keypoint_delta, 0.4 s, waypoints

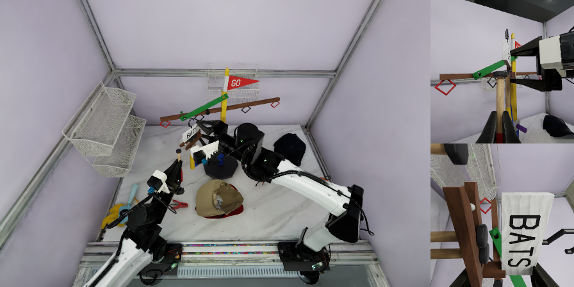R -47 452 432, -82 0 57, 5 -100 8, 57. L -120 519 338, 38 -46 81, 91 3 -41, 8. Camera 885, 1 77 64, 100 -1 0

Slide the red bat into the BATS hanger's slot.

R500501500500489501499510499 L505496505492489497507490491
